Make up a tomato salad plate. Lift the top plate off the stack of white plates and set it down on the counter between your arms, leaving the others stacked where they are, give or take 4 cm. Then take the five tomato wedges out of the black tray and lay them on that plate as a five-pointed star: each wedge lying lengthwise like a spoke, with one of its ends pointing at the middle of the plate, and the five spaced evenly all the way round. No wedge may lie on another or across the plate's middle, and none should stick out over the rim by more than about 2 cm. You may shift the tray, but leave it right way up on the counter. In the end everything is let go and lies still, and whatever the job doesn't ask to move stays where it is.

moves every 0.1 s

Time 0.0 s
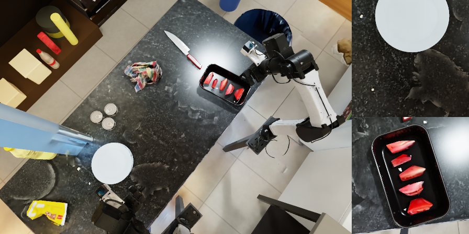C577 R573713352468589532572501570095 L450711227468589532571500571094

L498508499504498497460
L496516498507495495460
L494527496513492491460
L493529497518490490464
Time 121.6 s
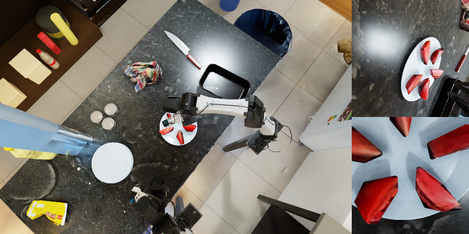C577 R512763312500600500459500591037 L479747244495564577492423564019

R529482516500498503500
R527480517501498505500
R530481516501497504500
R540483518500497503500
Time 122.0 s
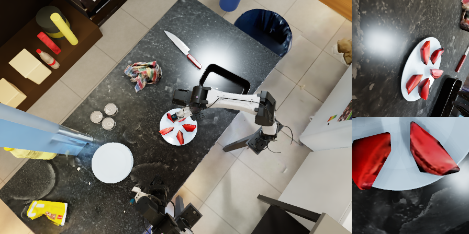C577 R522760318499600500459500591037 L479747244495564577492423564019

R530483514500497503500
R530483515500497503500
R529485512500496503500
R534488511500496502500
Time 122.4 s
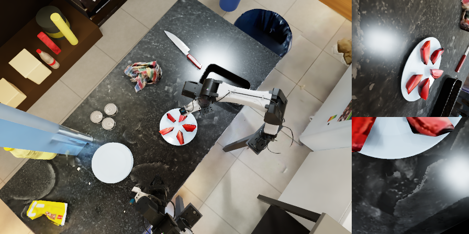C577 R530757323499600500459499591037 L479747244495564577492423564019

R531486510500497502500
R522487507500497503500
R518489504500497502500
R518492502500497501500
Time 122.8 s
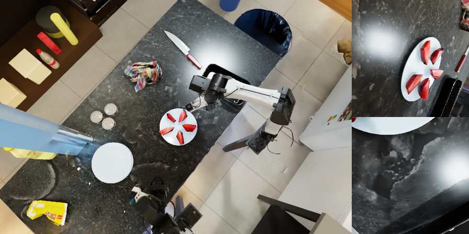C577 R536755327497600500459499591037 L479747244495564577492423564019

R518492502
R517492502
R516491501
R516492500
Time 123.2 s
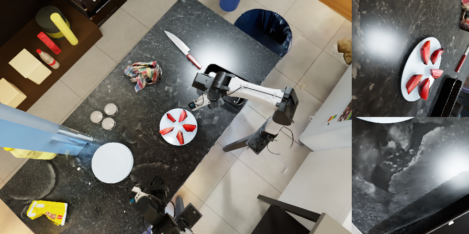C577 R539755329497600501458498591037 L479747244495564577492423564019

R516492500
R516492500
R513492499
R511493497
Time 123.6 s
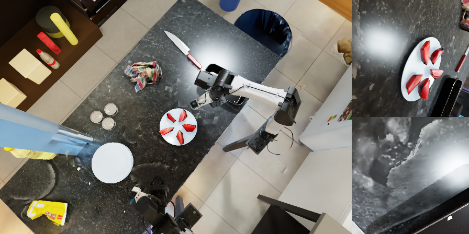C577 R541754330497600501458498591037 L479747244495564577492423564019

R509494496
R509494495
R509494495
R508495496
